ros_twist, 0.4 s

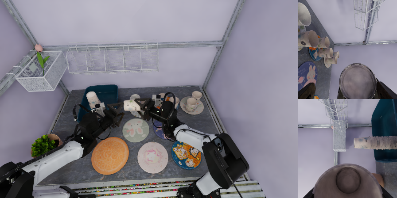R 384 -17 260, 56 83 -1, -1 -1 -100, 69. L 370 65 244, 75 -65 -9, 3 -11 99, 84. Camera -63 -49 818, 65 -4 -76, -6 -100 0

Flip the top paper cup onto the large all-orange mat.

right_twist: {linear: {x: -0.065, y: 0.098, z: -0.091}, angular: {x: -0.66, y: -0.29, z: 0.36}}
right_gripper: {position: 0.063}
left_twist: {linear: {x: 0.040, y: 0.157, z: 0.025}, angular: {x: 1.09, y: -0.12, z: -0.04}}
left_gripper: {position: 0.084}
